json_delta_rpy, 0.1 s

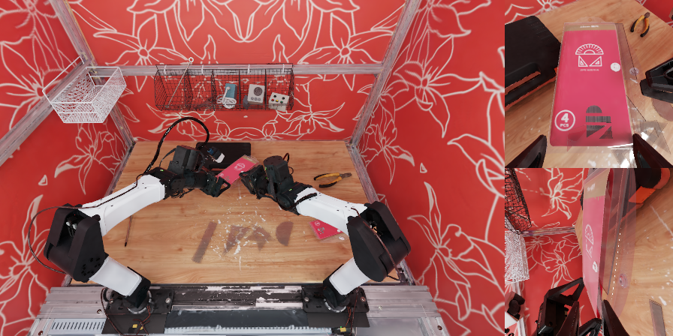R 344 -20 197, 61 68 -41, -28 -30 -91, 23. L 344 68 178, 49 -56 -67, -66 -74 13, 80. Camera -197 -51 848, 67 0 -74, -1 -100 0

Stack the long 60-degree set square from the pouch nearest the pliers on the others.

{"right": {"position": {"x": -0.2, "y": 0.3, "z": 0.0}, "grip": 0.18}, "left": {"grip": 0.42}}
